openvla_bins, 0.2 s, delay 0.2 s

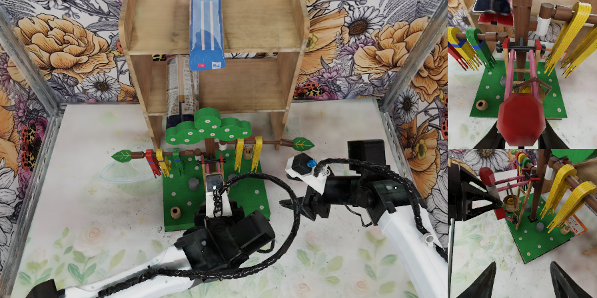R 146 91 753, -79 6 62, 32 -81 50, 67. L -15 119 767, -9 -44 89, 99 -13 3, 34. Camera 926, 1 -53 -85

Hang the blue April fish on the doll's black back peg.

128 128 128 128 128 128 182 127 131 131 127 126 130 63
